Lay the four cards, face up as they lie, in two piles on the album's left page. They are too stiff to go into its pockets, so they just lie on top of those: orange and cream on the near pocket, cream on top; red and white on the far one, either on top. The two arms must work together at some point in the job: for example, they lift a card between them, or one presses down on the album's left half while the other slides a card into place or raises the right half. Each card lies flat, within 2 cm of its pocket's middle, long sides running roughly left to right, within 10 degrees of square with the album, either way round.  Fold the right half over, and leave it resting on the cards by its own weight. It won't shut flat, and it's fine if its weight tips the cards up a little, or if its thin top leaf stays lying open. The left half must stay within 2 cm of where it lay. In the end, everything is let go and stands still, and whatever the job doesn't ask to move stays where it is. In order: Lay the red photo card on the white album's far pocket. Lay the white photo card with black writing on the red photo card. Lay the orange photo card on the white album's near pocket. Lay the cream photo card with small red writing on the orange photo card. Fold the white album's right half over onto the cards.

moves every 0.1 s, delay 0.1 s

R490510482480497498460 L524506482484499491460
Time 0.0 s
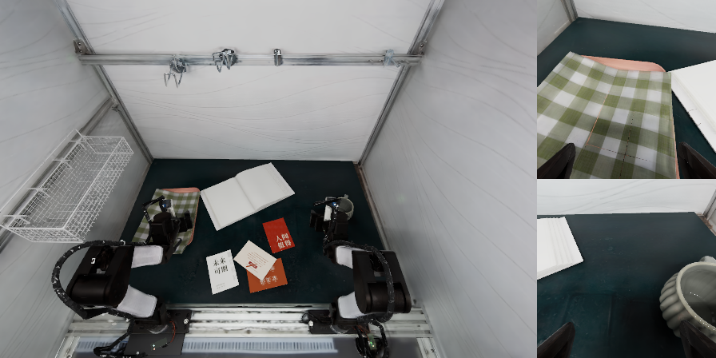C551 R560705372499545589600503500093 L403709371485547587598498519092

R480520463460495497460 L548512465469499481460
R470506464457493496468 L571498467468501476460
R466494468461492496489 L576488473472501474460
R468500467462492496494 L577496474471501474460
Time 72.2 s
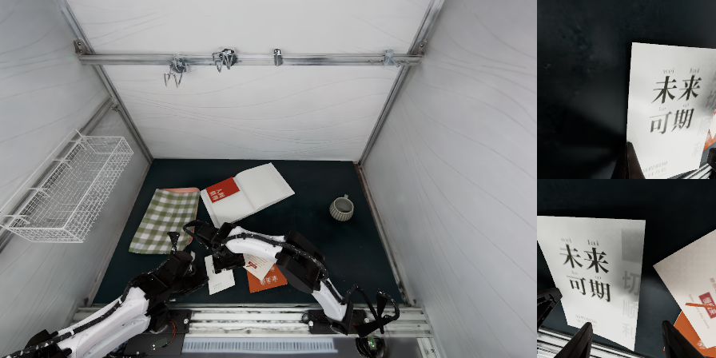C551 R464716316492599494594510531062 L443725309545584530580447528000

R497499500 L494508491496500503500
R497499500 L494508491496500503500
R497499500 L493508492496500503500
R497499500 L493508492496499503500
R497498500 L494508491496500503500
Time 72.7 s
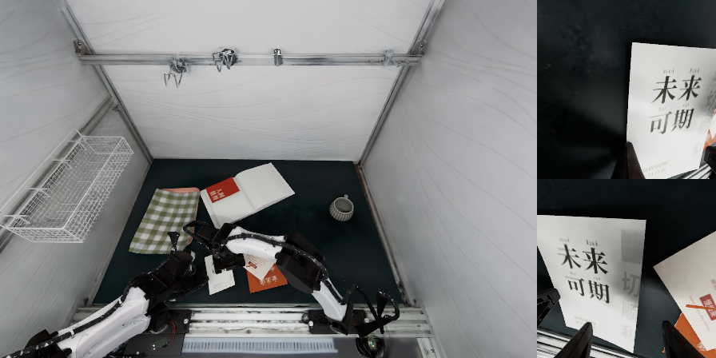C551 R464717316491599494594510532062 L443725309545584530581447528000

R497498500 L494508491496500503500
R498498500 L494508491496500503500
R499498500 L493508491496500503500
R499499500 L494508491496500503500
R499499499 L494508491496500503500
R499499499 L494508491496500503500
L493508491496500503500
R491493501496498515500 L493508491496500503500
R483487502493496530500 L494508491496500503500
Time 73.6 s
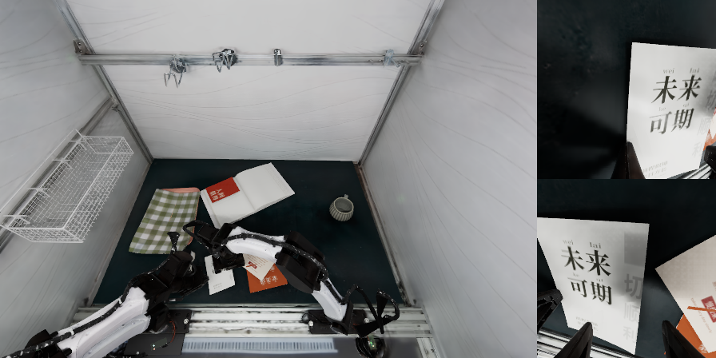C551 R464717316489599494594512532062 L443725309545584530580447528000

R486485503490496538500 L494508491496500503500
R485484507490497541500 L494508491496500503500
R484488506490497540500 L494508491496500503500
R485491504490497539500 L494508491496500503500
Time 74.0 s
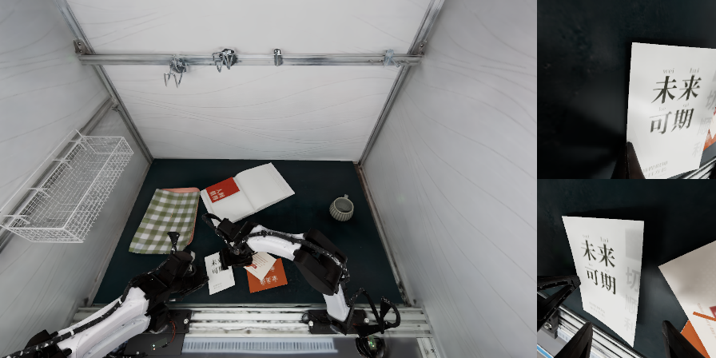C551 R466714317457589485585545528062 L443725309545584530580447528000

R483493501490497537500 L494508491496500503500
R482492501491497535500 L493508492496499503500
R477490499492498531500 L493508492496499503500
R475488498493499527500 L493508491495500503500
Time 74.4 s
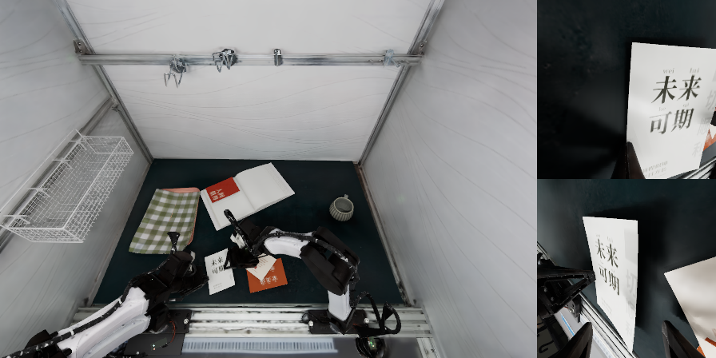C551 R466717316434572477569569522062 L443725309545584530580447528000

R477492495493499520500 L494508491496500503500
R481499493493499514500 L494508491496500503500
R487503494495499508500 L494508491496500503500
R491507495495499505500 L494508491496500503500
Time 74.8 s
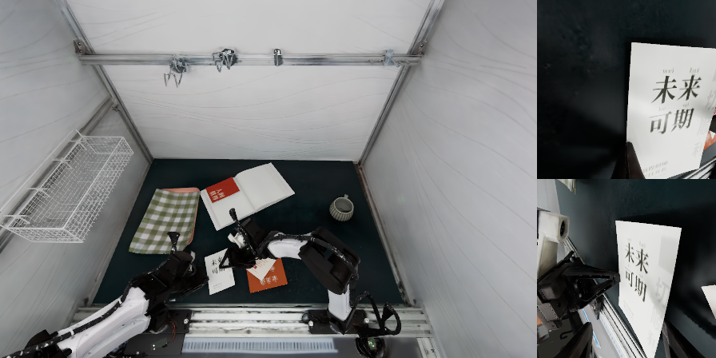C551 R462714316425561476558579518062 L443725309545584530580447527000

R491505496496498504500 L494508491496500503500
R491505496497498504500 L494508491495500503500
R491504496497497504500 L493508491496500503500
R491504495497497504500 L494508491496500503500
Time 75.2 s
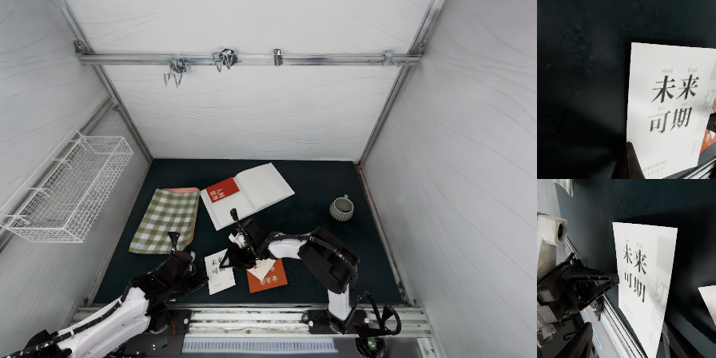C551 R462715316424561477559579517062 L443725309545584530580447527000

R491502495498497505500 L494508491495500503500
R493498496499498504500 L494508491495500503500
R498497500 L494508491496500503500
R501500502 L494508491496500503500
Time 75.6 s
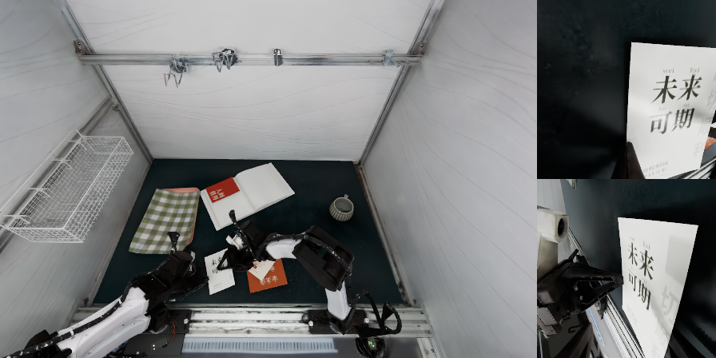C551 R459715314422556473553583517062 L443725309545584530580447527000

R503502502 L494508491496500503500
R503503502 L494508491495500503500
R503503502 L494508491495500503500
R503503501 L494508491496500503500
R503503501 L494508491496500503500
R503502501 L494508491496500503500
R502502502 L494508491496500503500
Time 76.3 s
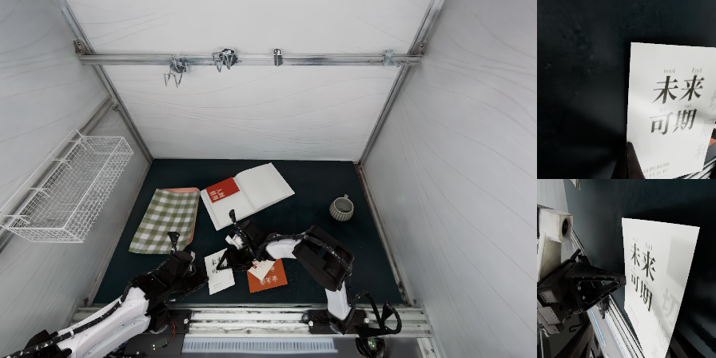C551 R459715314422556473554583517062 L443725309545584530580447527000

R502501501 L494508491495500503500
L494508491495500503500
L494508491496500503500
L494508491496500503500
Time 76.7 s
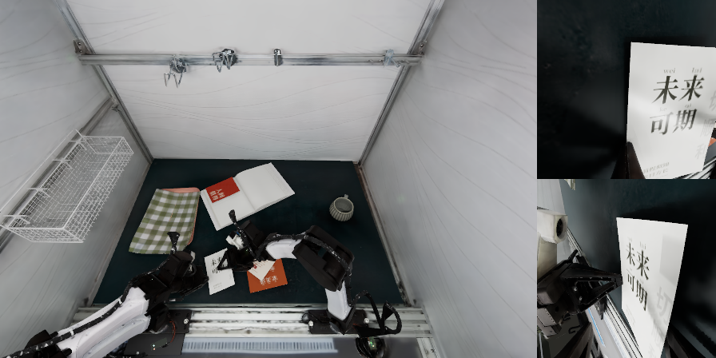C551 R459716315423557473555582516062 L443725309545584530580447527000

L494508491496500503500
R497496501500499506460 L497505496498500501500
R494493502500499512460 L501502500500500500500
R494493501498499515460 L500501499
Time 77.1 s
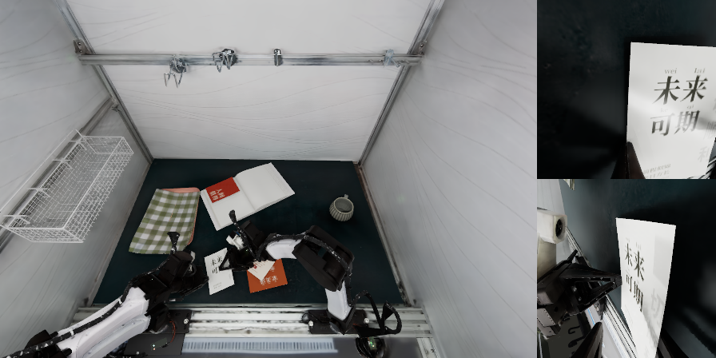C551 R459716314422556473554583517023 L443725309545584531580447527000

R495494502497498517477 L498501498
R497498503496498516489 L495497497
R497500502496498515500 L493493496
R499503500495498511500 L491479495
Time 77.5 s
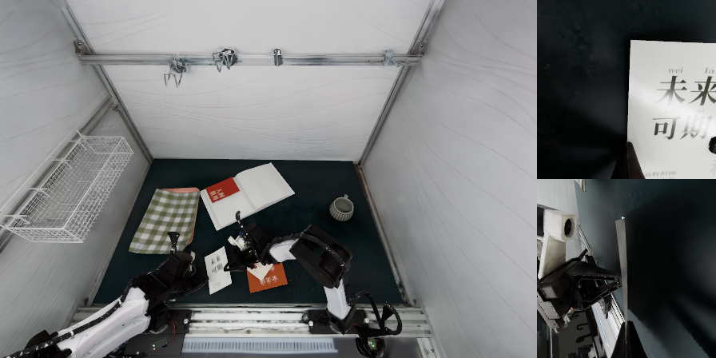C551 R460717315416546472544589514000 L442725308544584530581448528000

R502508497494499506500 L490466495
R505490502494501502500 L490446497499501504500
R507472506493504498500 L491432499499502507500
R503453522496510499500 L482438512493495509500
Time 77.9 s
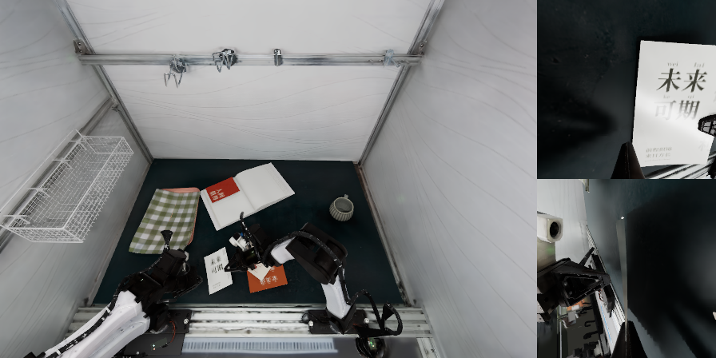C551 R461717315414542471542590509000 L438714307540587528583452530000

R497437537499516502500 L470452523488486511500
R486442564503527504500 L459473533483479513500
R482456582503535505500 L458480538484478513500
R481478592501541503500 L458486543486478512500
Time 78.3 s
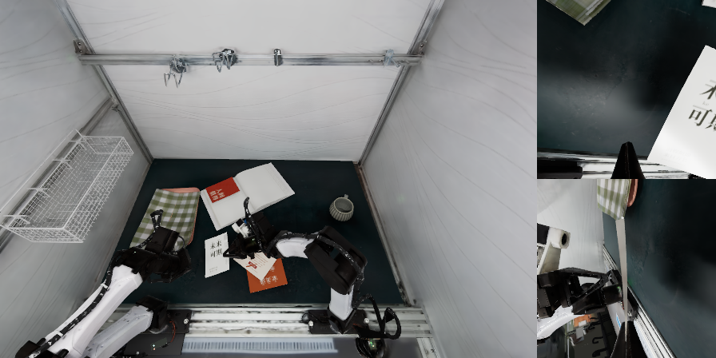C551 R459699329409540490540591502000 L427705315522596515579473555000

R481490598501545503500 L458491547488476513500
R482500600500546502500 L471491535495484509500
R484502600500546501500 L484489522501491506500
R486500600501547501500 L494487512505496502500
